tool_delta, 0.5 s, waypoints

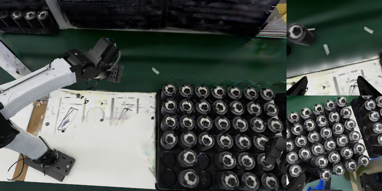R 372 494 64, 18 87 45, 93 0 -37, 95. L -133 644 402, 12 86 50, 97 1 -25, 84. Camera 801, 0 91 41, 100 0 0

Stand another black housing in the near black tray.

L562388584506497488501
